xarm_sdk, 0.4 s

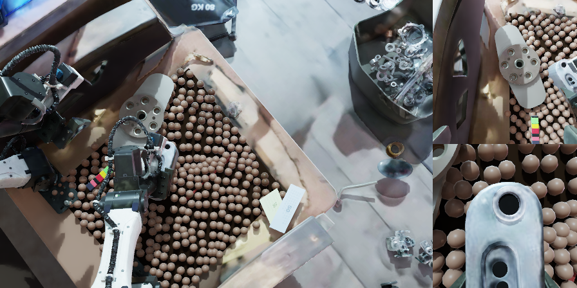R 226 0 57, 47 14 -87, 50 -86 13, 54. L 178 179 277, 56 0 -83, 0 -100 0, 93. Camera 214 -218 1123, 15 16 -98, 72 -69 0
right.set_servo_cartesian([225.6, -0.4, 56.7, 171.3, -28.0, 34.4])
right.set_gripper_position(487)
left.set_servo_cartesian([177.9, 179.1, 277.5, -179.8, -34.2, -0.3])
left.set_gripper_position(842)

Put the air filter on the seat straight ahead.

right.set_servo_cartesian([228.9, -3.2, 49.5, 167.9, -28.6, 35.5])
right.set_gripper_position(600)
left.set_servo_cartesian([177.7, 179.1, 277.4, -179.8, -34.2, -0.3])
left.set_gripper_position(850)
